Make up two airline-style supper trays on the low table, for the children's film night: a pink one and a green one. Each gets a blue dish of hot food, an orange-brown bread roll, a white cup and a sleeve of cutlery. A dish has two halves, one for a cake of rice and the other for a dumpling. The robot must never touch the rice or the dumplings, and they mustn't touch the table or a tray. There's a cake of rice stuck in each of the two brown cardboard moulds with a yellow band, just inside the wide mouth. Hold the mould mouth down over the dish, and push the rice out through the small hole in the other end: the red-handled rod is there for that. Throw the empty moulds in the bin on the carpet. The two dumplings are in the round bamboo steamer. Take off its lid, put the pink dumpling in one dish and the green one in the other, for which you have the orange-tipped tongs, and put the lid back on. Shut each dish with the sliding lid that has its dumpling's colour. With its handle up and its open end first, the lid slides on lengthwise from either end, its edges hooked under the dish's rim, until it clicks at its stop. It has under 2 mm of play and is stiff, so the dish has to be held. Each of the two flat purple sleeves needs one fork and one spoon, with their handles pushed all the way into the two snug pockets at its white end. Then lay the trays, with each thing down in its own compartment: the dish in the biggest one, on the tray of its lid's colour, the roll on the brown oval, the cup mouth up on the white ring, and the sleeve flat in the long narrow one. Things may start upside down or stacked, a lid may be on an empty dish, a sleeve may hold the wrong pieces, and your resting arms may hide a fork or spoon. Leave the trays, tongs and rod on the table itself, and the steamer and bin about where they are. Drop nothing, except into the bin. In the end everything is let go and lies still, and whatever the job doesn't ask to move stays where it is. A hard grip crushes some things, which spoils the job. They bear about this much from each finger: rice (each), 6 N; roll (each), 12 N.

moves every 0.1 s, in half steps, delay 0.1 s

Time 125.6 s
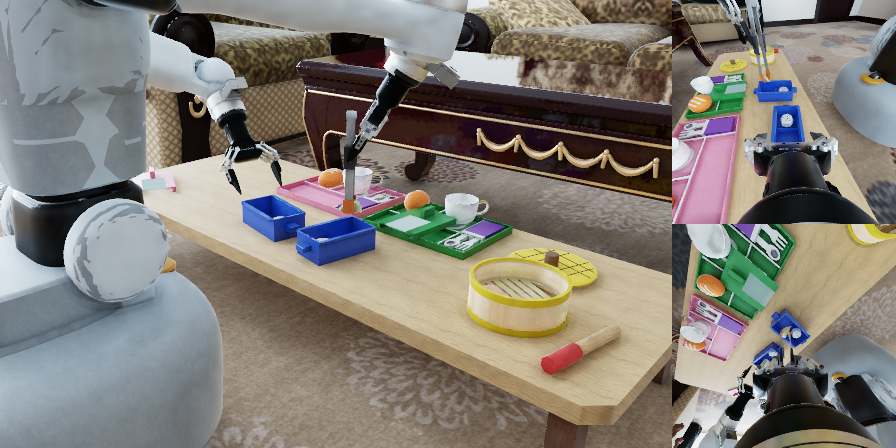C522 R507590558451587508484500401032e527517464 L461619589540571442417500444100e357532594

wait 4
R500522500
R501542501
R499550499
R497544500e498482516
R499524501e504466516
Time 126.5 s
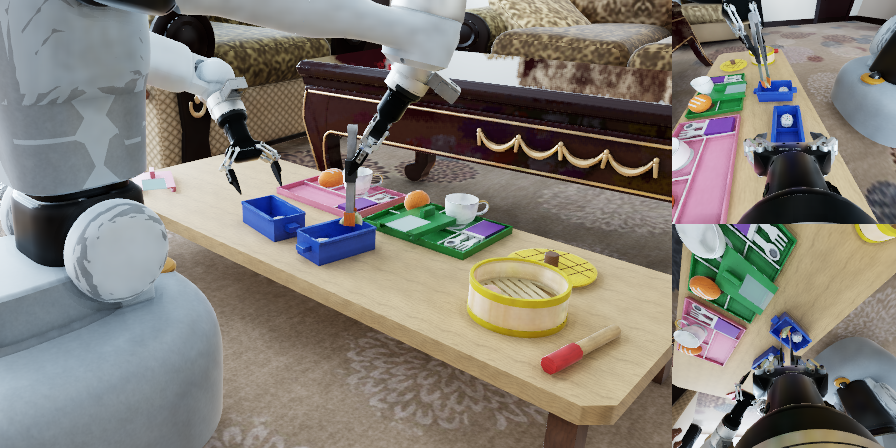C522 R507598558450586508484500401032e527519464 L461619589540571442417500444100e357532594

R506520497
R503522503
R500526500
R499516499e501472516
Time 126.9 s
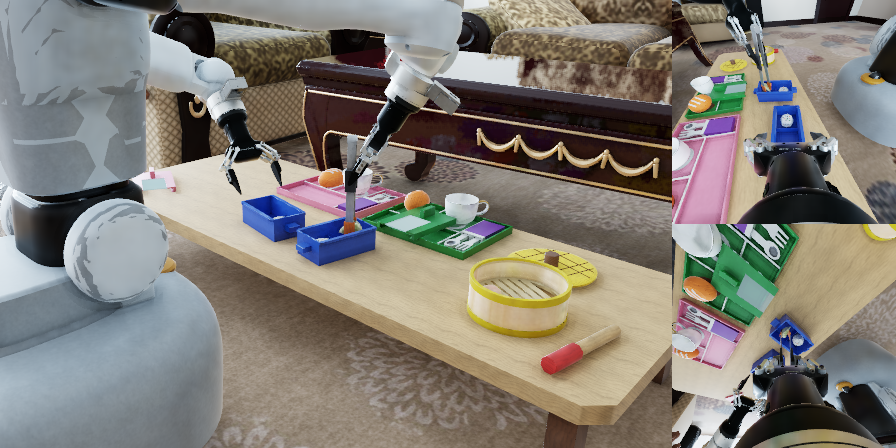C522 R507603558450586508484500401032e527516466 L461619589540571442417500444100e357532594

R499512501e501462518
R504512499
R501514499
R499514501
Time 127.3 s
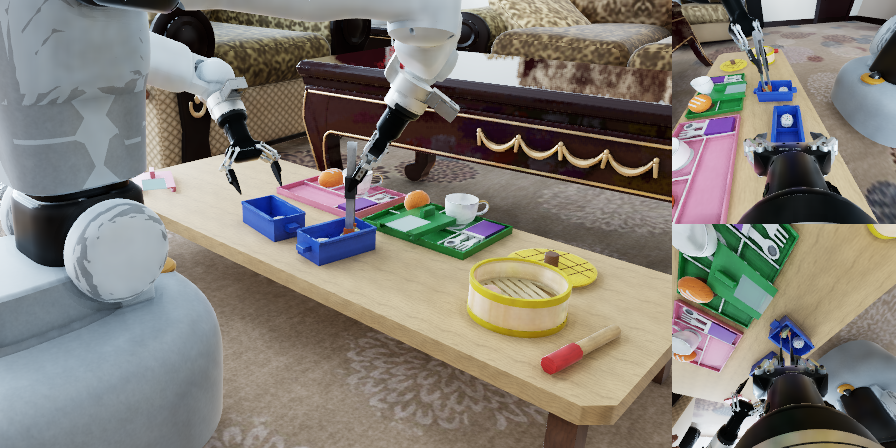C522 R507606558450586508484500401032e527512468 L461619589540571442417500444100e357532594

R499516501e497476520
R499512501e497468523
R506506497497498497514
R503500500499500499509
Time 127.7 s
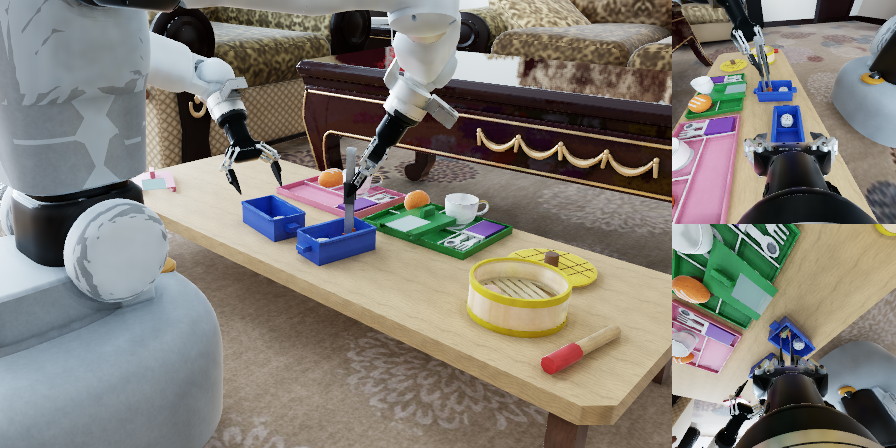C522 R507608558450586508484499401034e527509470 L461619589540571442417500444100e357532594

R499498501499500499505
hold
hold
hold
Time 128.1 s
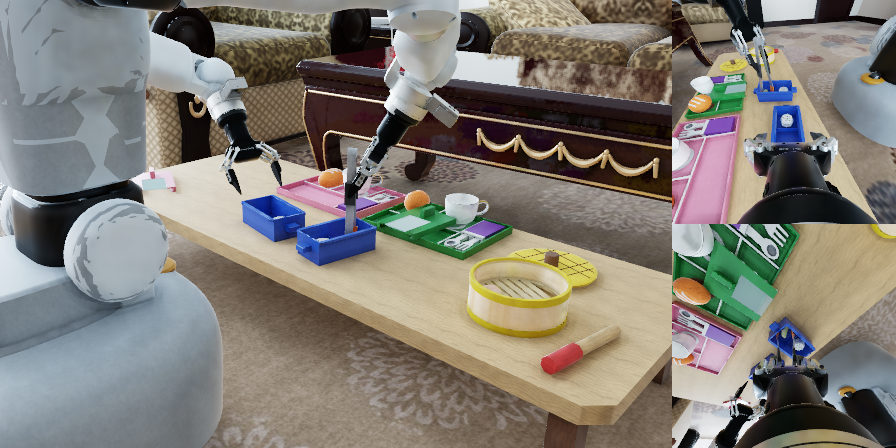C522 R507608558451587507484499401043e527508470 L461619589540571442417500444100e357532594

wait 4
R500474500
R500446500
R501428504
R501426504
R514432489501508501500e510448473
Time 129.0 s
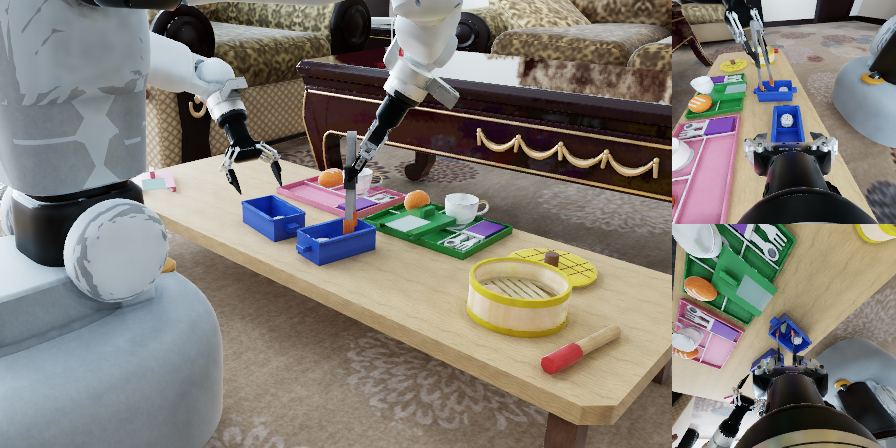C522 R507598558451587506484498401043e528503468 L461619589540571442417500444100e357532594

R529438475500516503500e513446456
R563456439496532504500
R577464419494544506500
R589478405494548506500
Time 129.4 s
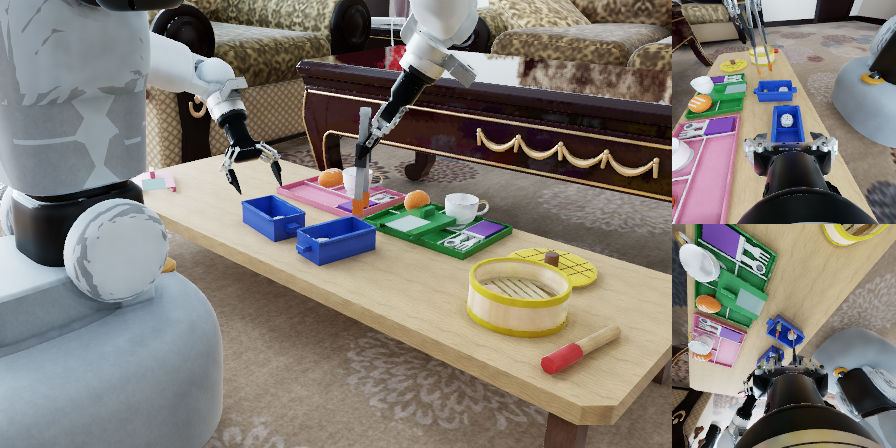C522 R515587550450586513467496406043e530495457 L461619589540571442417500444100e357532594

R585484409496546507500
R586496408494548506500
R589500408494548506500
R587504406496546507500
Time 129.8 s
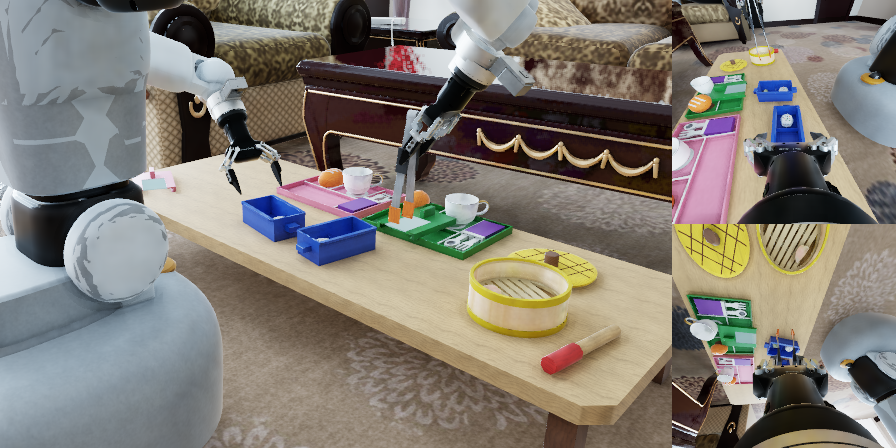C522 R534584531454585527437490423043e531494433 L461619589540571442417500444100e357532594

R590508406494548506500
R592512405493550507500
R590514406494548506500
R592514408494548506500
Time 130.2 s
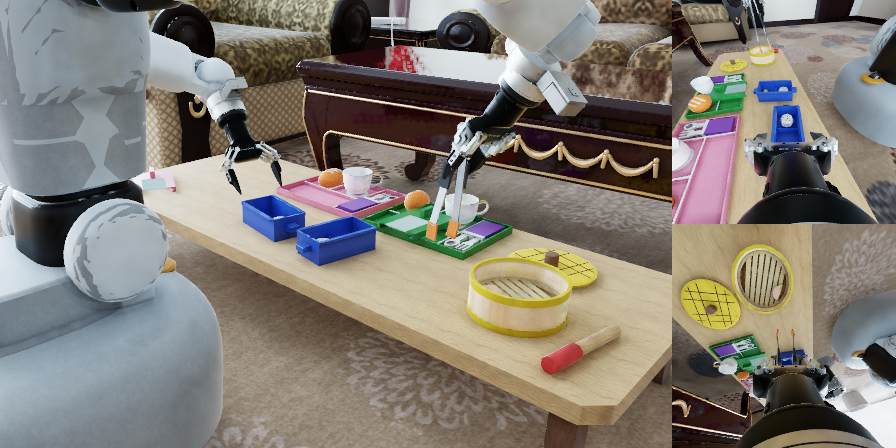C522 R552586512461584538415484449043e528494417 L461619589540571442417500444100e357532594

R586510411494548506500
R573506426496540504500
R560502438496534504500
R533502468497520503500
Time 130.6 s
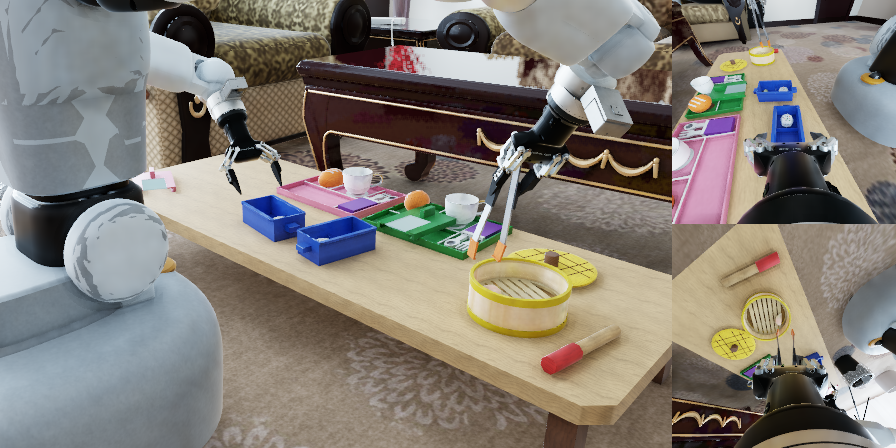C522 R568587496471585545405479478043e525495407 L461619589540571442417500444100e357532594

R513502487500506500500
hold
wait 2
R503522497
R506542497
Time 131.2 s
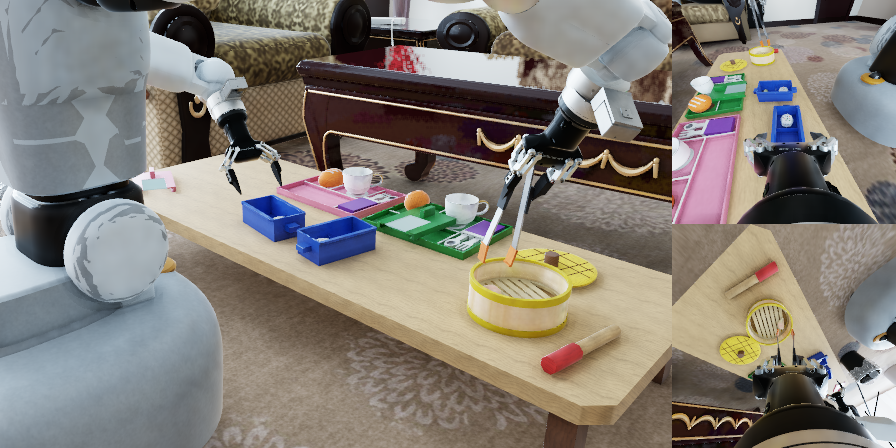C522 R571588493473585546404478483043e524496406 L461619589540571442417500444100e357532594

R501550496
R500546497
R501542499
R501542499
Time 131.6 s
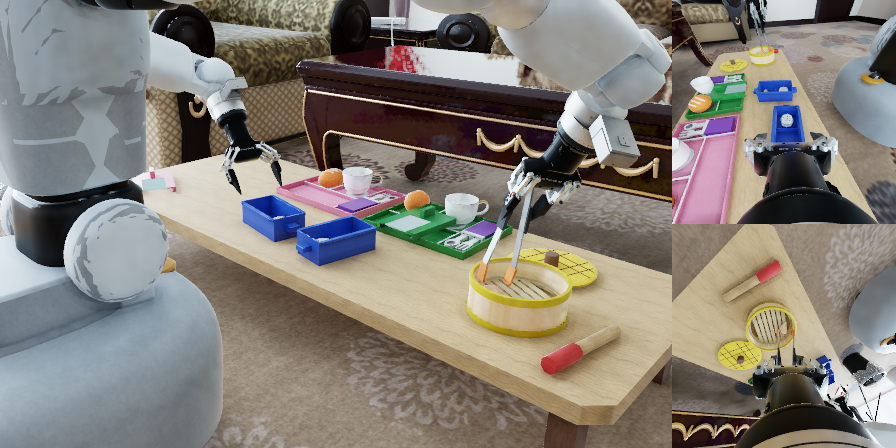C522 R571597493473584546404478483043e525498408 L461619589540571442417500444100e357532594

R501530499
R500520497
R501508501500500500481
R500504500500500500481
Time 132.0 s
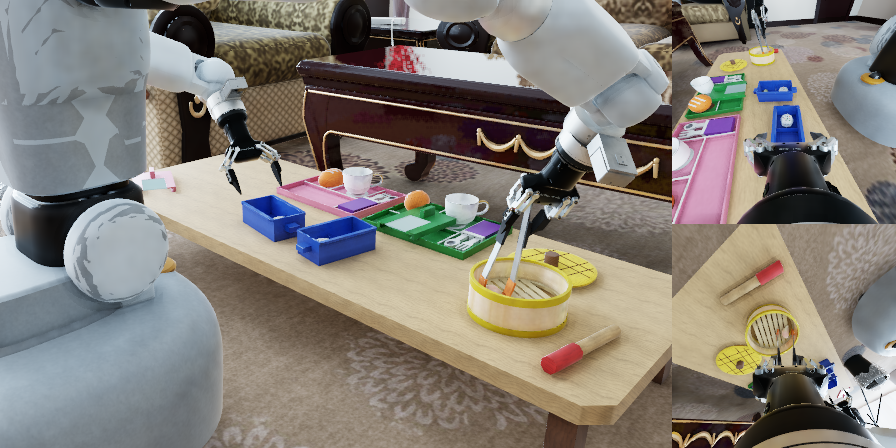C522 R571602492473585546404478483043e526500410 L461619589540571442417500444100e357532594

R500502500500500500486
R500500500500500500490
R500500500500500500490
R500500500500500500490
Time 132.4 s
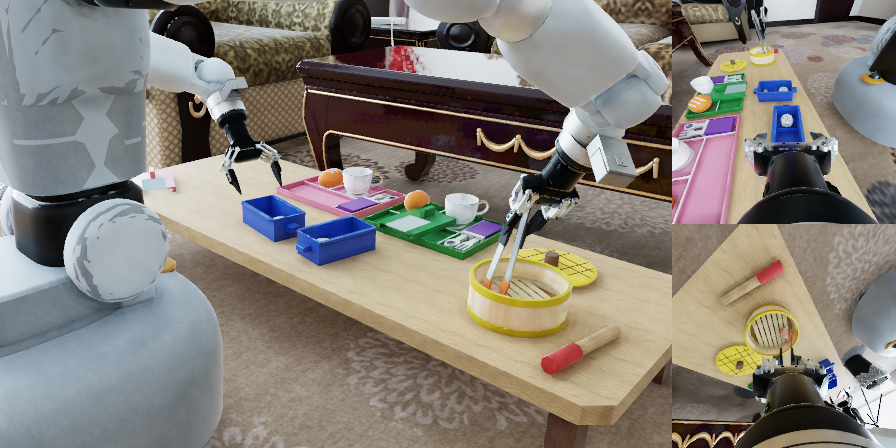C522 R571603492473585546404478483034e526500410 L461619589540571442417500444100e357532594

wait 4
R500480500
R500460500
R501446501
R501446501
R501446504
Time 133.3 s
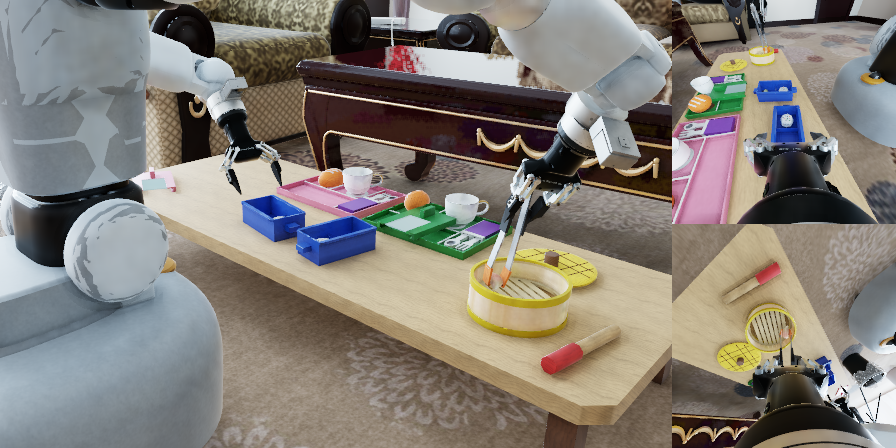C522 R571595492472585545404478483034e525498408 L461619589540571442417500444100e357532594

R503448503
R501468504
R503488503
hold
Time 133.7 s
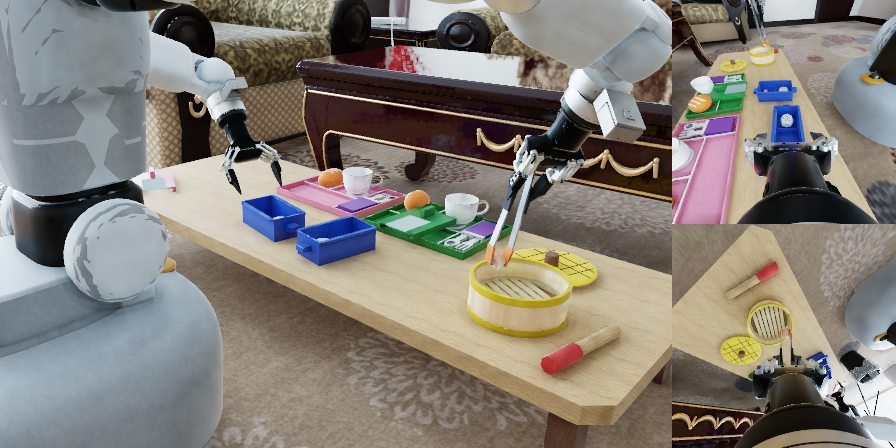C522 R571588493473585546404478483034e524496406 L461619589540571442417500444100e357532594

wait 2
R471498525501498499490 L480490520
R441500554504496499490 L461480538
R407498582506492500490 L450472557
R396498591504490499490 L448468559
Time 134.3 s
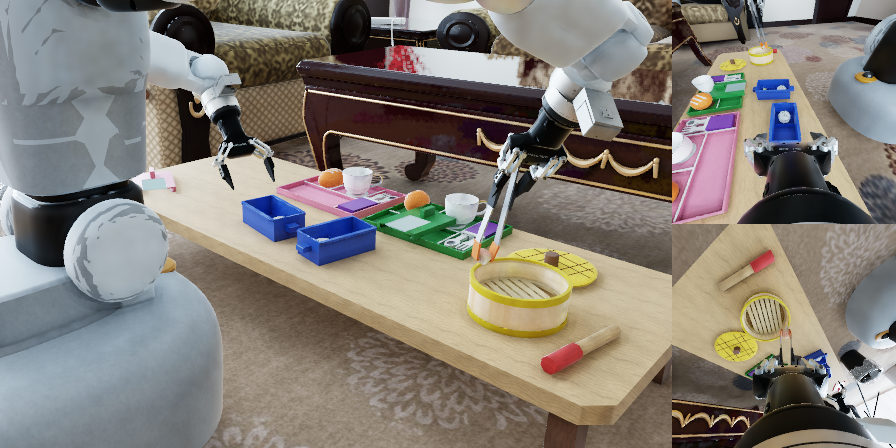C522 R564588499473584547404480482034e524496405 L455617594539571441417500444100e354530594

R389498592507486499490 L456474552
R386500595509484497490 L464478543
R387502593509484497490 L481486524
R386500592509482497490 L496494510
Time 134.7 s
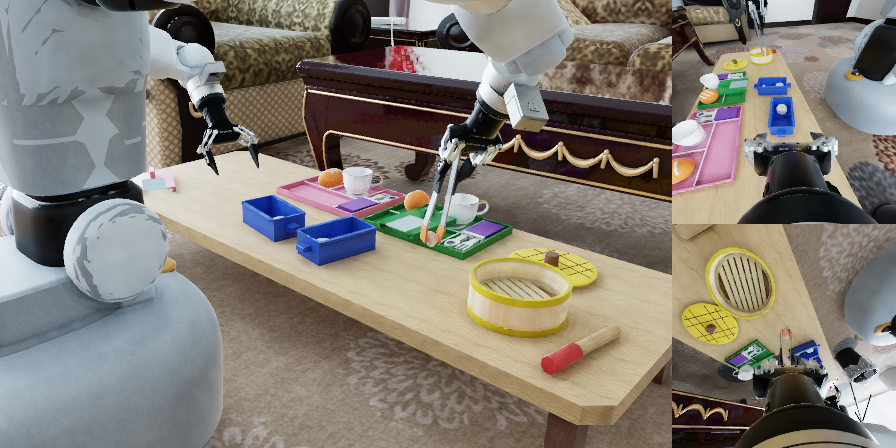C522 R544588518472583549405483474034e525496408 L447613603539571442417500444100e351527594

R389500592509482497490e515522541 Le506482506
R389500592509482497490e516526548 Le504480507
R389502592510482496490
R389500589510482496490
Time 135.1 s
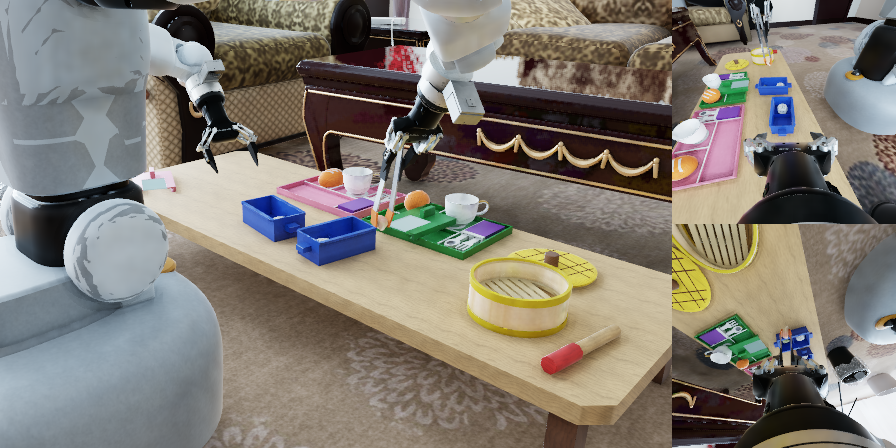C522 R523589537469581550408488462034e528500417 L447612603540571442417500444100e351525595

R387500588509484497490
R390500588509486497490
R390502588507486496490 Le506482506
R390502588506488497490 L501496501e506480506
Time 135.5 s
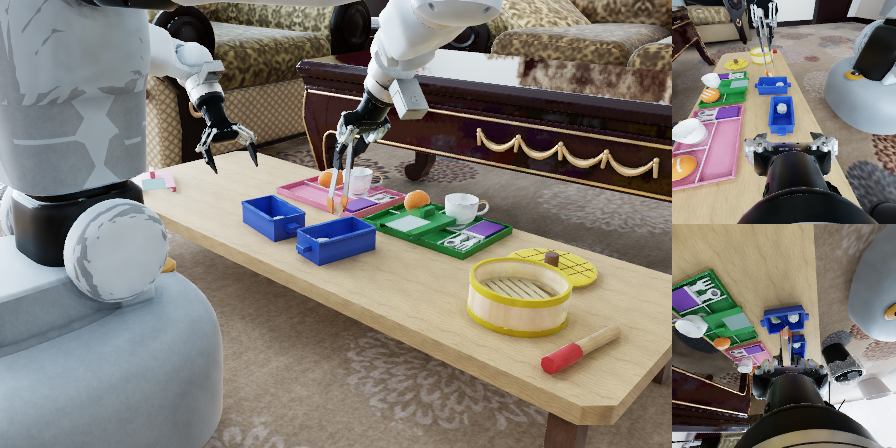C522 R504589554466579552412493453034e531503430 L446612603539571442417500444100e351525595

R390500588507490499490
R393502588504490499490
R396504585504492499490e487508607
R401500585504494499490e482504607
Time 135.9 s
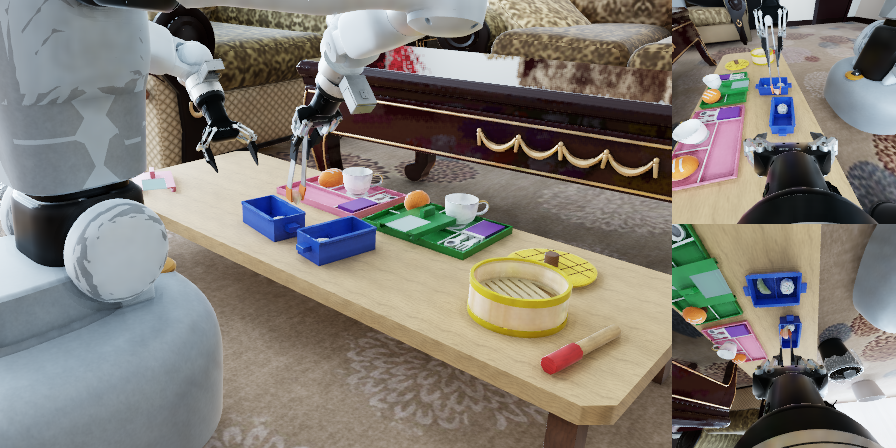C522 R479590574464577553416497446034e531508452 L446612603539571442417500444100e351523596

R420504564
R434504553501498499490 Le507482504
R466502531e488494539 Le507484504
R487500510e497486517
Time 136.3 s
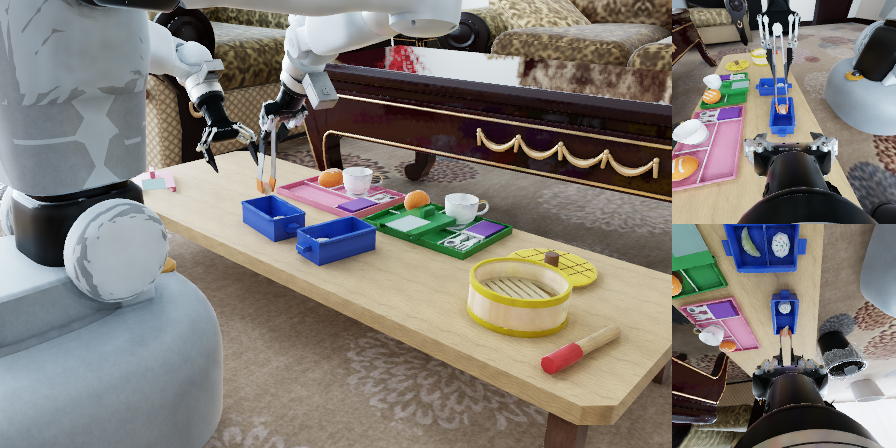C522 R464590586463576553417499444034e527509468 L447612603540571442417500444100e352521596

R507500501
hold
hold
hold
